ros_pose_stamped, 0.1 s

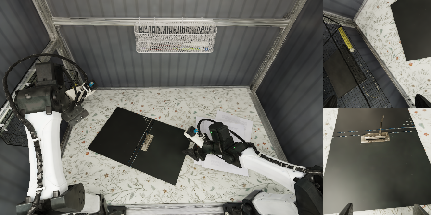R 257 -72 125, 37 70 -61, 88 -48 -3, 68. L 302 375 373, 57 20 -80, -56 -62 -55, 92. Camera -120 61 880, 63 -2 -78, -2 -100 0
right_pose: {position: {x: 0.2570, y: -0.0715, z: 0.1254}, orientation: {x: -0.775, y: -0.451, z: -0.375, w: 0.235}}
right_gripper: {position: 0.0680}
left_pose: {position: {x: 0.3018, y: 0.3748, z: 0.3728}, orientation: {x: -0.868, y: 0.380, z: -0.233, w: 0.216}}
left_gripper: {position: 0.0917}

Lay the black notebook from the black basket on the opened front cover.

right_pose: {position: {x: 0.2589, y: -0.0639, z: 0.1420}, orientation: {x: -0.752, y: -0.460, z: -0.402, w: 0.248}}
right_gripper: {position: 0.0683}
left_pose: {position: {x: 0.3205, y: 0.4006, z: 0.3883}, orientation: {x: -0.835, y: 0.424, z: -0.263, w: 0.233}}
left_gripper: {position: 0.0920}
